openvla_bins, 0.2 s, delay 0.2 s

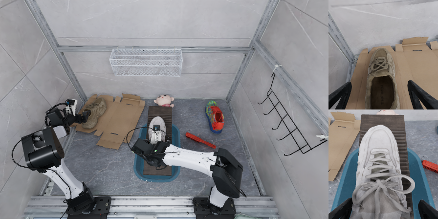R -34 171 810, 6 -17 98, 100 4 -5, 94. L -519 5 970, 20 -49 85, 97 22 -10, 94. Camera 899, 1 -65 -76

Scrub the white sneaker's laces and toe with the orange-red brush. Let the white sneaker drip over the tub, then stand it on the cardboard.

138 123 120 130 114 117 240 146 133 114 130 125 126 255
